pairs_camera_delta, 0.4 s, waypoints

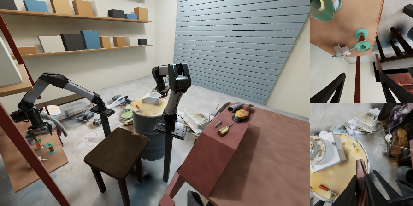R 81 -67 1017, 30 55 78, 75 37 -55, 22. L -763 229 868, 33 94 9, 77 -33 55, 80. Camera 592, 0 -87 -49

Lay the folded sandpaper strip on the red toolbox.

R: position x=+154 y=+13 z=-73 rotation rx=-3.6 ry=-1.3 rz=-0.8 grip=-22 | L: position x=+0 y=+0 z=+0 rotation rx=+0.0 ry=+0.0 rz=-0.1 grip=+1
